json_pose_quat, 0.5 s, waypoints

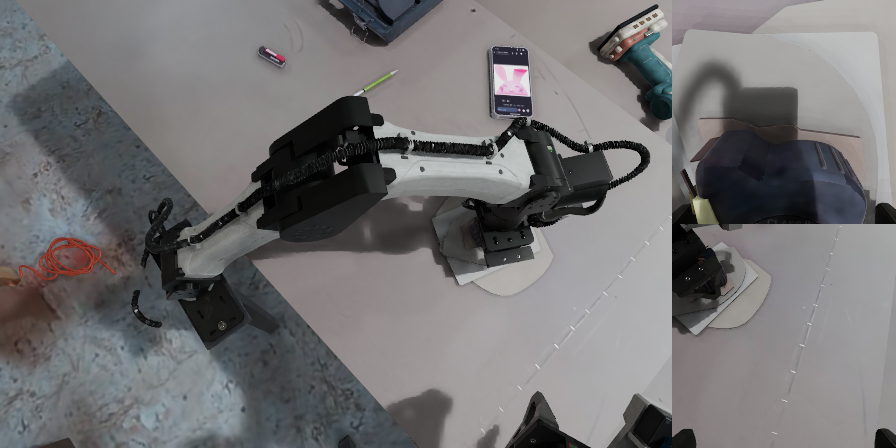R 294 -214 189, 66 32 -68, 44 -90 0, 94. L 440 18 36, 14 -6 -99, -42 -91 0, 93. Camera 112 -8 699, 18 26 -95, 82 -58 0
{"right": {"position": [0.294, -0.214, 0.189], "rotation": [0.090, -0.893, -0.207, -0.390], "gripper": 0.094}, "left": {"position": [0.440, 0.018, 0.036], "rotation": [0.016, 0.973, -0.216, 0.076], "gripper": 0.093}}

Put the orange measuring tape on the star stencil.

{"right": {"rotation": [0.089, -0.893, -0.207, -0.391]}, "left": {"position": [0.385, 0.109, 0.124], "rotation": [0.010, 0.981, -0.127, 0.147], "gripper": 0.094}}
